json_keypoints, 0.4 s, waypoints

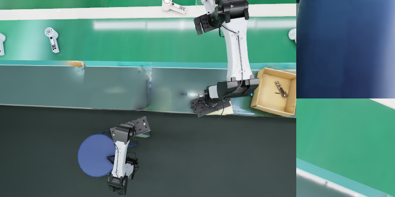R 277 -278 297, 44 0 -90, 0 -100 0, 95. L -96 481 -327, 51 85 -15, 6 13 99, 72. Camera -136 37 1037, 25 4 -97, -32 -94 -12
{"right": {"points": [223.9, -277.5, 405.3, 276.5, -220.5, 297.3, 276.6, -335.1, 297.6]}, "left": {"points": [-157.1, 379.3, -309.4, -93.4, 487.4, -281.7, -99.4, 475.2, -372.6]}}

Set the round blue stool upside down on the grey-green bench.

{"right": {"points": [223.9, -277.5, 405.3, 276.4, -220.4, 297.3, 276.6, -335.0, 297.6]}, "left": {"points": [-158.2, 380.2, -309.3, -96.6, 484.3, -311.8, -98.6, 480.2, -342.2]}}
